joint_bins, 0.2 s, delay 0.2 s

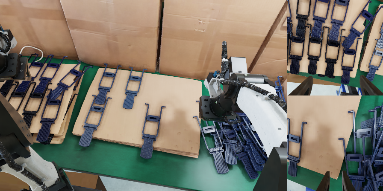R joints 6 81 61 -54 -13 -3, 290 -164 123, 25 25 -94, 20 -96 -20, 20. L joints 41 88 92 -77 9 26, 261 422 230, 32 7 -94, 23 -97 1, 76. Camera -111 -32 728, 59 10 -80, 16 -99 0

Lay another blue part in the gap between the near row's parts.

93 139 135 110 108 77 55 128 128 128 128 128 128 207
